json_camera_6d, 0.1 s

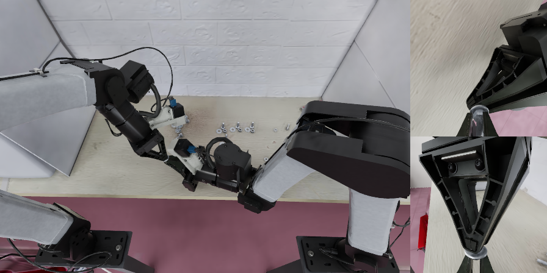R -95 63 560, -91 -21 35, 36 -81 46, 9. L -109 47 542, 43 64 64, 50 42 -76, 12. Camera 569, -1 -60 -80
{"right": {"position": [-0.095, 0.063, 0.560], "rotation": [-0.185, -0.550, -0.814, 0.360, -0.809, 0.465], "gripper": 0.009}, "left": {"position": [-0.109, 0.047, 0.542], "rotation": [0.748, -0.649, 0.137, 0.502, 0.418, -0.757], "gripper": 0.012}}

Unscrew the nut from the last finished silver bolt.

{"right": {"position": [-0.095, 0.062, 0.560], "rotation": [-0.185, -0.550, -0.814, 0.360, -0.809, 0.464], "gripper": 0.000}, "left": {"position": [-0.109, 0.048, 0.544], "rotation": [0.640, -0.721, 0.265, 0.627, 0.292, -0.722], "gripper": 0.000}}
